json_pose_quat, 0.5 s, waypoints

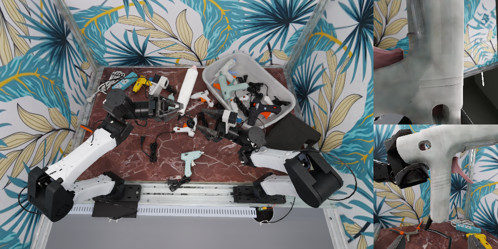R 210 -48 292, 29 90 32, 94 -33 6, 65. L 189 24 392, -1 -99 11, -31 11 94, 41. Camera -167 -9 928, 49 2 -87, 2 -100 -2
{"right": {"position": [0.210, -0.048, 0.292], "rotation": [0.457, -0.460, -0.356, -0.673], "gripper": 0.065}, "left": {"position": [0.189, 0.024, 0.392], "rotation": [0.737, 0.658, -0.109, 0.113], "gripper": 0.041}}

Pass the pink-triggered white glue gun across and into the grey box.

{"right": {"position": [0.237, 0.012, 0.326], "rotation": [0.455, -0.464, -0.350, -0.675]}, "left": {"rotation": [0.737, 0.658, -0.108, 0.114], "gripper": 0.000}}
